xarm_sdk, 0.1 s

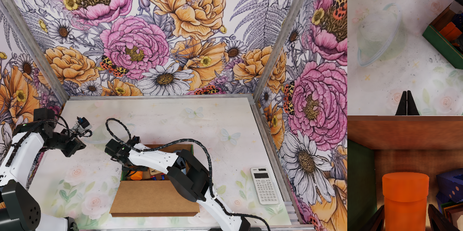R 294 90 37, 32 -2 -95, -1 -100 2, 60. L 318 301 173, 34 -35 -87, -70 -71 2, 0. Camera -119 -69 897, 63 -1 -77, -2 -100 0
right.set_servo_cartesian([293.9, 90.2, 37.4, 179.1, -18.4, -0.2])
right.set_gripper_position(554)
left.set_servo_cartesian([318.4, 301.3, 173.3, 178.9, -29.1, -44.3])
left.set_gripper_position(0)

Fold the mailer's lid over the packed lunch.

right.set_servo_cartesian([286.6, 78.8, 88.5, 176.5, -16.6, 1.0])
right.set_gripper_position(548)
left.set_servo_cartesian([318.5, 301.1, 173.4, 178.9, -29.1, -44.2])
